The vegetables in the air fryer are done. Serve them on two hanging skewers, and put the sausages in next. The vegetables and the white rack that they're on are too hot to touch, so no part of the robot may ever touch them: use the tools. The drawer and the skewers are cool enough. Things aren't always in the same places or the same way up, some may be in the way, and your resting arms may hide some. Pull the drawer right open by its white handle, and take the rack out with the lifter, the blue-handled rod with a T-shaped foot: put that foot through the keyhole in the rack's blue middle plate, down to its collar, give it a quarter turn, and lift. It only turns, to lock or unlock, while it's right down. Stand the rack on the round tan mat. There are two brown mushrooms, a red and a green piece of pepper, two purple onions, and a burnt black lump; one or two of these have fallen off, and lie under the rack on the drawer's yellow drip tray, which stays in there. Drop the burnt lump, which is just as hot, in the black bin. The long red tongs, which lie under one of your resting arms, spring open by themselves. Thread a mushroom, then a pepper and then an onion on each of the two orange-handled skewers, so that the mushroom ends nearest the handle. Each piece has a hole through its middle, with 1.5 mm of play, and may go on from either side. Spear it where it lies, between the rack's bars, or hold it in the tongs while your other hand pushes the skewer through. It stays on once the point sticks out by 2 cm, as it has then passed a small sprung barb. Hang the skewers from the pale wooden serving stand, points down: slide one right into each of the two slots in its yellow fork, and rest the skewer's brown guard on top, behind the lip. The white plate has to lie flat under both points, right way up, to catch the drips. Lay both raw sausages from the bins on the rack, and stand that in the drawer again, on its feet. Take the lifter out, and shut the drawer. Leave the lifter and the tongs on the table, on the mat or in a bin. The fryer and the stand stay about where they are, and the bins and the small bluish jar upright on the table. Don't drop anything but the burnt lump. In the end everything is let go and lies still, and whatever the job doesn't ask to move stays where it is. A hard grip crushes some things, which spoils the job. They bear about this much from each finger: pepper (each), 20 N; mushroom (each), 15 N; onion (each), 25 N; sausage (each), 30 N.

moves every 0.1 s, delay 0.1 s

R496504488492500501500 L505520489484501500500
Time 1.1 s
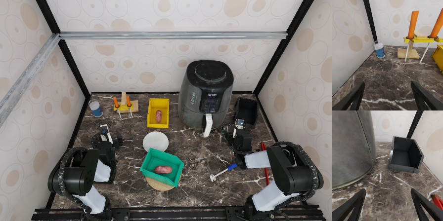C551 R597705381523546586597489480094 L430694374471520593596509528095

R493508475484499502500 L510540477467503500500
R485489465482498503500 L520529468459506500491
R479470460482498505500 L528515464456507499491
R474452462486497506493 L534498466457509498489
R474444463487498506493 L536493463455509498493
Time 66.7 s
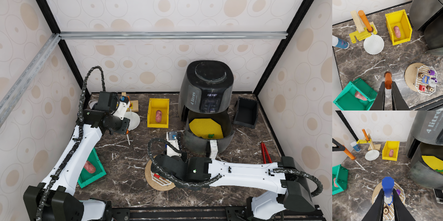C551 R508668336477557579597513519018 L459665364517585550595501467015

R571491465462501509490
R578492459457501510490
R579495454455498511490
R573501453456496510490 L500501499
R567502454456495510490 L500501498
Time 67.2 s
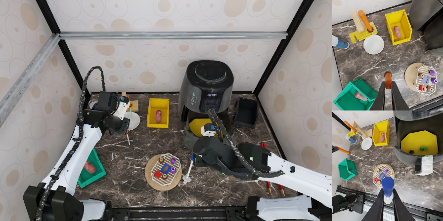C551 R539659326467581549593537503018 L459665364517585550595501467015

R558507463460497510490 L508499488499505500490
R551509471463498512490 L516497479498510499490
R545520484467504511490 L530491462498517499490
R541526495469508510490 L540485448498524499490
R536541507471513507490 L548480438498528499490
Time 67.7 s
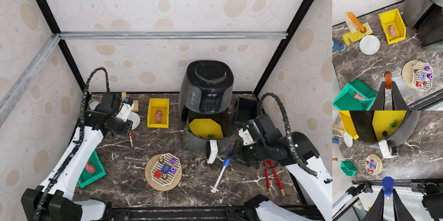C551 R568662323463590523584543466017 L467663358523585548590500455015

R534554516470518505490 L549479436498530499490
R530567523470522503490 L549477438498529499490
R527571530472526502490 L549475440500529499490
R526573532474528501490 L547474444501528498490
R527575532474529499490 L544475447501526498490
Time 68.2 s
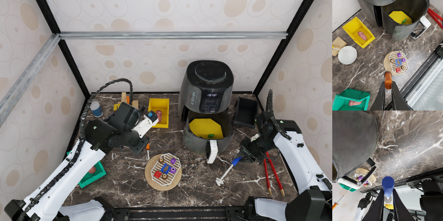C551 R583687334465594497565522427018 L490653334543584535563500422015

R522573525478524499490 L533482460501519498490
R516569517482518500490 L526490471501514498490
R507555505488511501490 L513507485500507499490
R501545497492505502490 L506517492499504500490
R497532490493502503490 L501517496
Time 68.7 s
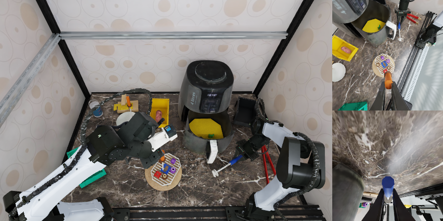C551 R590712342466593487548505413017 L501651323551582526545500411015

R495524486492502503490 L499510496499500500490
R495515485492502503490 L500500498
R495510483491501504490 L501498498
R495507483491501504490 L500499498
R495506484491501504490
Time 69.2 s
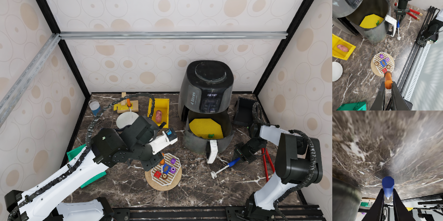C551 R590717342466593487548505412018 L501654322550583525545500411015

R495506484491501503524
R495506484491501503524
R495506484491501503520
R495505484492501503500
R496502487494501503500
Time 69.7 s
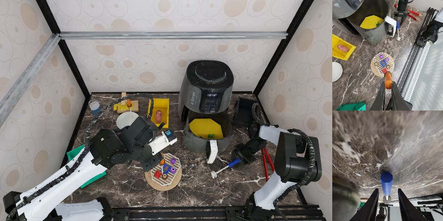C551 R589718340465592483548502412040 L500653322551582525545500411015

R497499492496501502500
R498498494497501502500
R498498494497500501500
R498487491496499501500
R499476489496497501500
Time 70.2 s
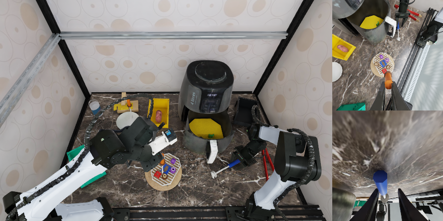C551 R588718337463590478547498412040 L501653322551582525545500411015

R507465493499491500500
R516456499503484500500
R533464504507473499508
R545476502507464498508
R554488500505457497510
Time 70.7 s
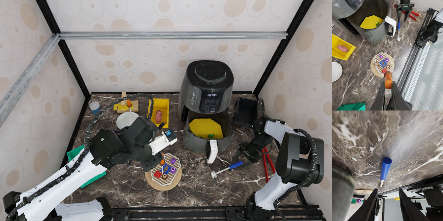C551 R595706338465590475560501420047 L501653322551582525545500411015

R559495499503454497507
R562497500502452497510
R564496501503452497507
R563496504503453497510
R563496505503454496507
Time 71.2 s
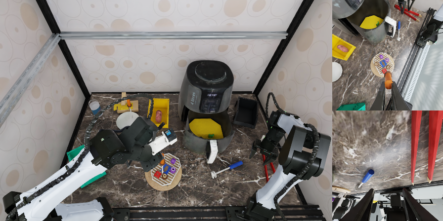C551 R618706339482592467591503458062 L501653322551582525545500411015

R556501506503461496508
R550506508503468495505
R533514506502479496500
R519521505501488497500
R510516504501493497500
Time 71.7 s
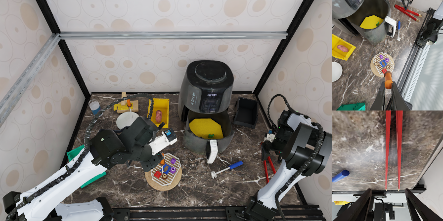C551 R632710340493593465599503487070 L501653322551582525545500411015

R507510502500496497500
R507504503501496497500
R507501503501496497500
R507501503501497497500
R506501502500497497500
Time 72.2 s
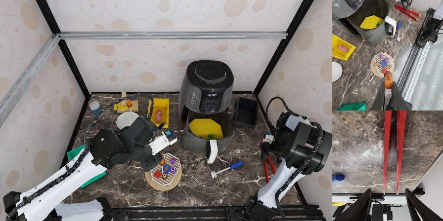C551 R632712340493593465599503489070 L501653322551582525545500411015

R505501502500497497500
R504500501
R502500501
hold
hold
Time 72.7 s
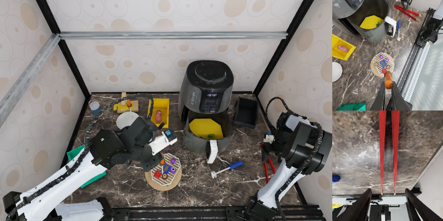C551 R634712340497594465600500491070 L501653322551582525545500411015

hold
hold
R501507503501500500492 L506502502501501500490
R503515505502500499492 L511505503501501499490
R502519505502500500493 L511508503
R501519502 L509511504
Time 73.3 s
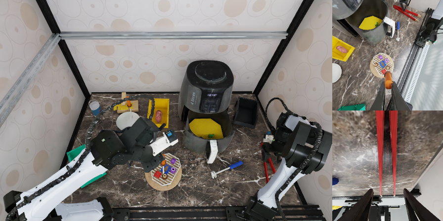C551 R634716341497594465600500491062 L502654321552582525543500410015

R499516501 L505512504500500500490
R498515500500500500500 L503512504
R498510499 L502508504
R498506499 L501503503
R499502499 L501498503
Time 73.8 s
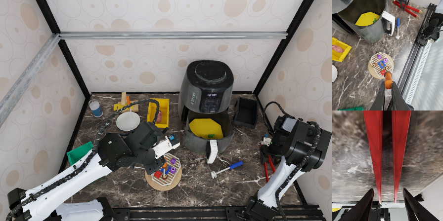C551 R634720341497594465600500492061 L503660321550583523543499410015

R499500499 L501496503
R499500499500500501492 L501497503
R498500498500500501492 L500497502
R498500498500500501483 L500498502
R498500499500500501483
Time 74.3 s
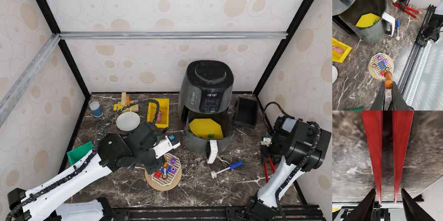C551 R634721341497594465600500492047 L503659322551582524543500410015

R499499500500500500483
R500499501500500500483
R500499501500500500483
R500499501500501500483
R500499501500501500486
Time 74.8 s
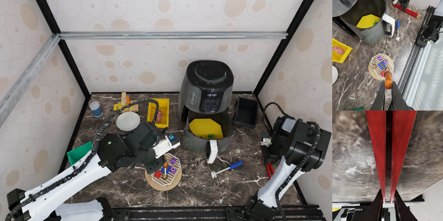C551 R634721340497594465600500492016 L503659322552582524543500410015

R500499501500501500489
R500499501500500500491
R500499501500500500495
R500499501500501500495
R500499501500500500495
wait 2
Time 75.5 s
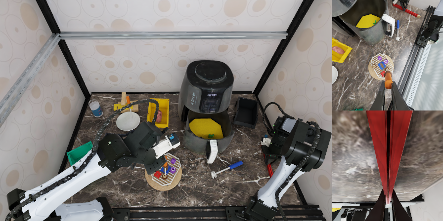C551 R634721341497594465600500492012 L503659322552582524543500410015

hold
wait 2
R498499497499500501490
R497499496498500502490
R496486494497500502490
R495473492497500502490
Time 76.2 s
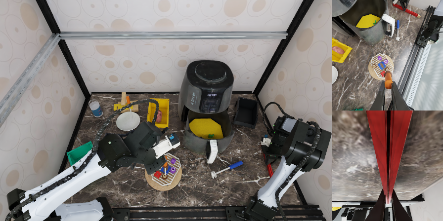C551 R634720340496593463600501492012 L503659322552582524543500410015

R496457497501500500490
R496444502505499498490
R490430514517496492490
R484423524526493487490
R476420527533491484490
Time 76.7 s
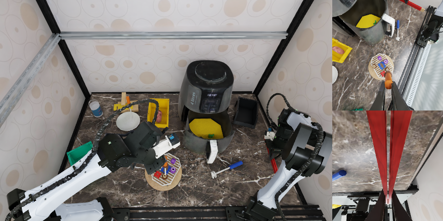C551 R631701344503596474600496496012 L503659322552582524543500410015

R475419529536490482490
R477421530537491482490
R479422533538491481490
R482418538540492479490
R483413541543493479490
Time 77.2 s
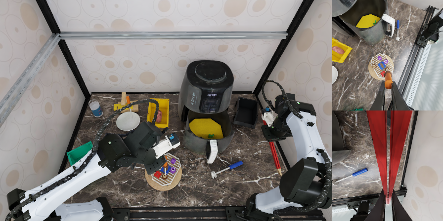C551 R618671352523596518597476508012 L503659322552582524543500410015

R482411541545494481490
R480409540546495483490
R477414538545497489490
R474417537545499494490
R465422534546501503490
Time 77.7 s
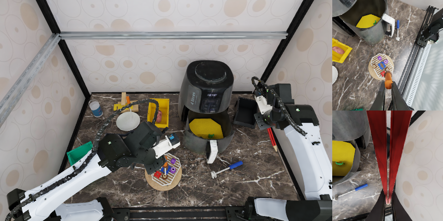C551 R604647363531575558590457509012 L503659322552582524543500410015

R457424531548502511490
R445432526547503523490
R438443522544504533490
R433456518539503539490
R430463516536501541490
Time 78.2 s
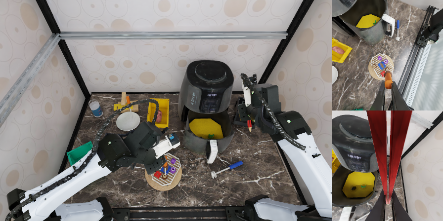C551 R578634369512553584597474502012 L503659322552582524543500410015

R448479513531502534490
R467491511527502527490
R488505510522504519490
R498512509520505514490
R501510509518504512490
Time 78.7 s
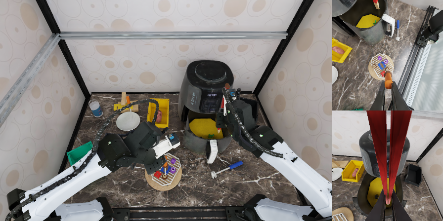C551 R564650370500546589600493504012 L503659322552582524543500410015

R500508508518504511490
R501504507516504510490
R502504506514504509490
R501489507514503509490
R501477508515503509490
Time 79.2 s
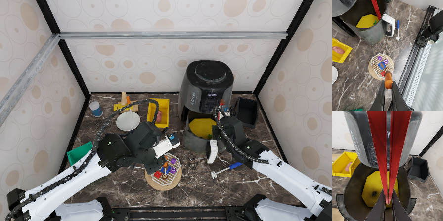C551 R564668369501548588600492503012 L503659322552582524543500410015

R500468509516503510490
R500469509515503509490
R501471507514503508490
R501472507514503508490
R501473507513503508490
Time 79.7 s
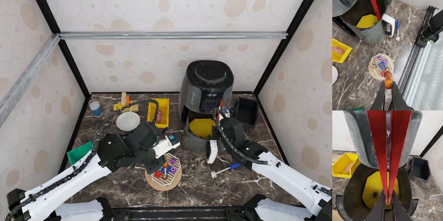C551 R564666370500544590600494503012 L503659322552582524543500410015

R500477507511503507490
R499482506508502505490
R498487504506501503490
R499491503504500502490
R499495502
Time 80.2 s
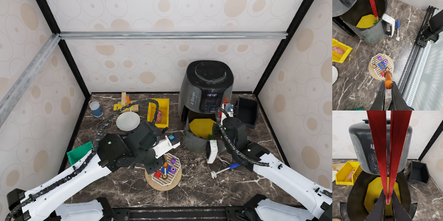C551 R564661371501536593600499500012 L503659322552582524543500410015

R499498501
hold
R499502499
R500502499
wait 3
R497500509500498500490
R495499517501497501490 L500500501
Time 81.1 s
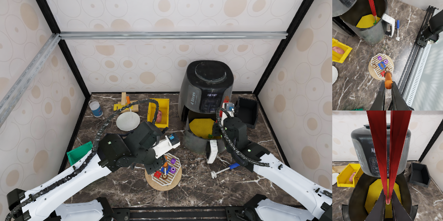C551 R564660372500535594600500500012 L503659322552582524543500410015

R496501524501498501490 L499500502500499501490
R495502527 L500500502
R495501522503499501490 L500502502
R495498517504499502490 L500504502
R496500510504500502490 L500505502501499500490
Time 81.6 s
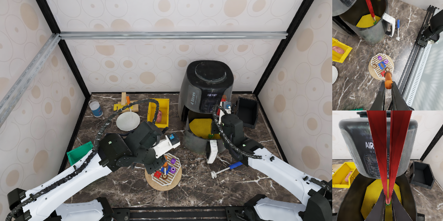C551 R564665378500537593600499500012 L503659322551582524543500410015

R499507505 L501507502
R500511500500500499490 L501507502
R501512495 L502506503
R500505494 L502506503502499498490
R500502492 L502506503502499497490
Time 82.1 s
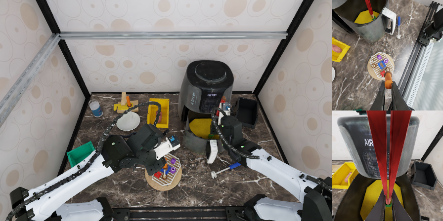C551 R564668377500537593600500500012 L503664322550583523543499410015

R500497491 L502505503503499497490
R500497490 L502506503502499497490
R501500489499502499490 L502509503502499498490
R502504489498502499490 L503510504502499498490
R501498492497501498490 L502516503
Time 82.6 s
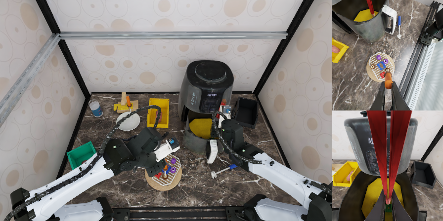C551 R563667374499535594600500501012 L504667322552582525543499410015

R501491495497500498490 L501523503
R492485495498494499490 L498524501499499503490
R482477495500488500490 L494524499497499506490
R470478489501479501490 L490525496495498509490
R462482484501473501490 L488526495494498510490
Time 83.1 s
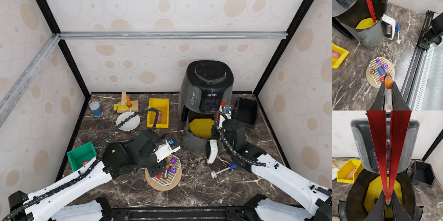C551 R561664371492536593600499509012 L506667323558577527543500409015

R464488483501474500490 L486520494493498511490
R468491484501476500490 L485514492493498512490
R478497490500484499508 L483505491492498513490
R486501494499490499500 L481496490492498513490
R492505497499495499514 L481479489493499512490
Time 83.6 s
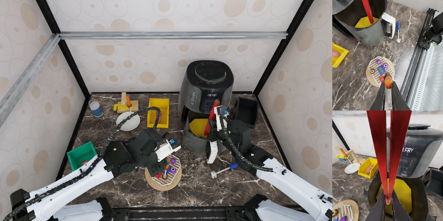C551 R552660367470534589595500532012 L505667322554581524543499410015

R495506498499497499508 L485461491496499508490
R496507498499498499514 L478456493499498504490
R496506499499498499508 L468462492500497503490
R496504499500498500506 L462480493500496502490
R496502499 L465488494501496500490
